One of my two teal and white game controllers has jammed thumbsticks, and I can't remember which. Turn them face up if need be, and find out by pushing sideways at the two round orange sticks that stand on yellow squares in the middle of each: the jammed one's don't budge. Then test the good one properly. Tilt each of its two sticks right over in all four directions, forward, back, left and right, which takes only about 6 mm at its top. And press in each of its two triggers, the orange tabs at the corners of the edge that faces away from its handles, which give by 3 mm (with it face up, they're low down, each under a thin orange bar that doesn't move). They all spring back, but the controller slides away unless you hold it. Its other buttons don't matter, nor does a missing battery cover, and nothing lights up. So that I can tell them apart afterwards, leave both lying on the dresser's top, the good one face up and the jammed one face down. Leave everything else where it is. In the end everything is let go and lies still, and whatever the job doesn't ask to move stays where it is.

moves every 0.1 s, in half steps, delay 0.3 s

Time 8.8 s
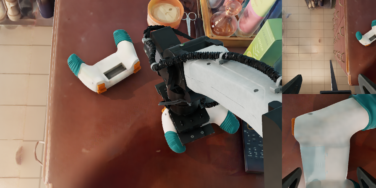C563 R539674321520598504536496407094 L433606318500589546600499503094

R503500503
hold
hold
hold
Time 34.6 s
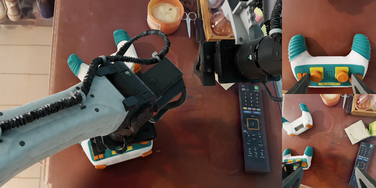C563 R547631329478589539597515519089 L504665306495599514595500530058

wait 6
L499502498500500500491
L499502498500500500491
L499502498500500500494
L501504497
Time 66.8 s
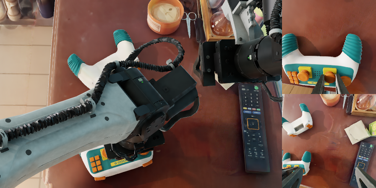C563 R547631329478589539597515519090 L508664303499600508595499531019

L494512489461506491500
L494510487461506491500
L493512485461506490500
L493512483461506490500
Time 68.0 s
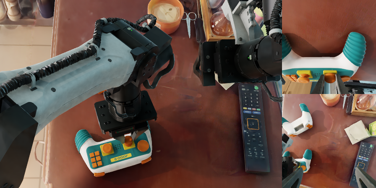C563 R547631329478589539597515519090 L508666305507597475596500530019

L494506483487500498500
L496506487489500499500
L496504489492500501500
L496504489494500502500
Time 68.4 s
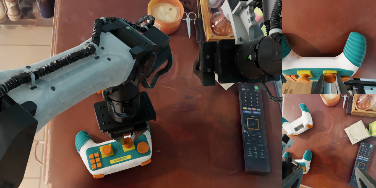C563 R547631329478589539597515519090 L508666304509595472596500529019

L497504490
L495504491
L496504493
L496504493
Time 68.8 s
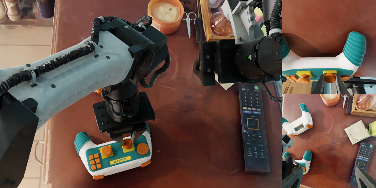C563 R547631329478589539597515519090 L508666304510595470596499529019

L496504495
L497504497
L497504497
L495504497
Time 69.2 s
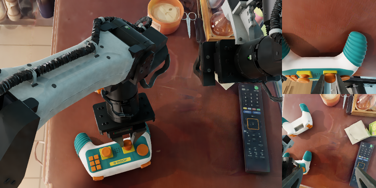C563 R547631329478589539597515519090 L508666303510594469596500529019

L495504497
L495504497
L495502497
L496502499
L496502499
L496502499
hold
L496500501505500503500
L498500501509500503500
L497498499517500507500
L497496499524498509500
L498494501531500511500
L502494508537500511500
L504494513541500510500
L506494517543498509500
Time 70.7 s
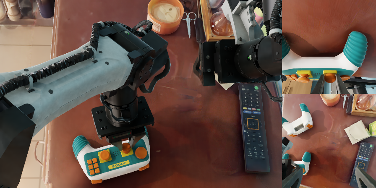C563 R547631329478589539597515519090 L507666301507596473596501530019

L506496517542498507500
L506496519540500508500
L506496519540500508500
L506496519540500508500
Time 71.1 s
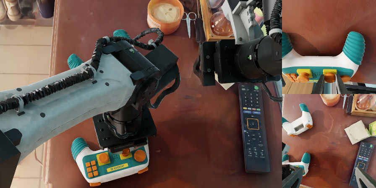C563 R547631329478589539597515519090 L507666300502599487596502529019

L506496519542500507500
L506496519542498507500
L506496519542500507500
L506496519540500508500
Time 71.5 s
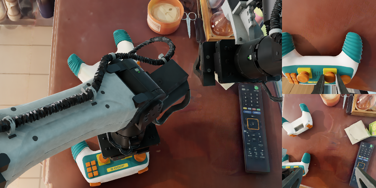C563 R547631329478589539597515519090 L507666299497600501596502529019

L506498519540500508500
L504498520540500508500
L504498520542500507500
L504500520542500505500
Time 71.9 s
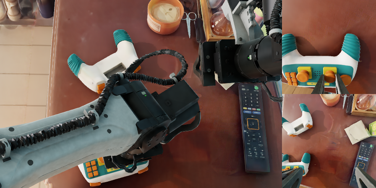C563 R547631329478589539597515519090 L507665299492598516595503530019

L504500520540500506500
L504500520540500506500
L504502520540498506500
L504504520540498506500
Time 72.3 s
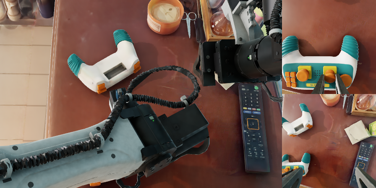C563 R547631329478589539597515519090 L507666298487593533596503529019

L504504520540498506500
L504504520540498506500
L504506520531498505500
L504506520521498501500
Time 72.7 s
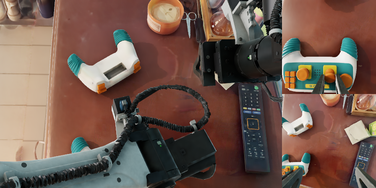C563 R547631329478589539597515519090 L507666298484588545596503529019

L506506519515498499500
L507506517512498498500
L507506517510498499500
L507506517510498499500
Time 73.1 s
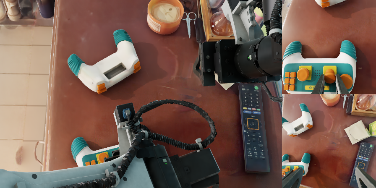C563 R547631329478589539597515519090 L507666298482583553596503528019

L507506517510498497500
L507506517510498497500
L507502517503498497519
L506498519498498494519
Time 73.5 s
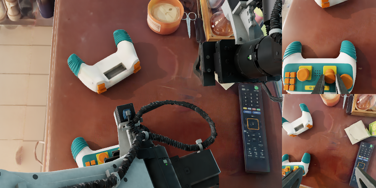C563 R547631329478589539597515519090 L507666298482582554596503528019

L508496518499498492513
L519496519500498487500
L519484519493498485500
L521472518488498483500
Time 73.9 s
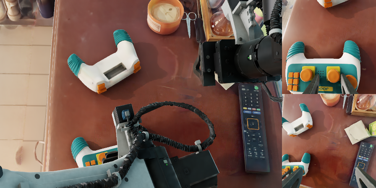C563 R547631329478589539597515519090 L505666298479582553596506529037

L521460518484498482500
L522448516483500480500
L526436515482502478500
L526428517482502476500
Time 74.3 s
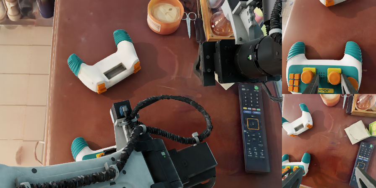C563 R547631329478589539597515519090 L505666298479586547595507531037

L528424520477502474500
L526424521472504471500
L527426519469504468500
L526430517466506467500
